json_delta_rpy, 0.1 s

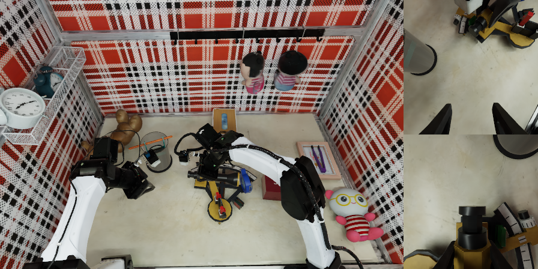R 334 58 109, 4 40 -92, 99 -16 -3, 36. L 257 235 198, 32 -47 -82, -82 -57 1, 46. Camera -124 52 898, 64 0 -77, -1 -100 -1

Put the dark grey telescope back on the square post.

{"right": {"position": {"x": 0.0, "y": -0.1, "z": -3.0}, "grip": 0.00}, "left": {"grip": 0.49}}
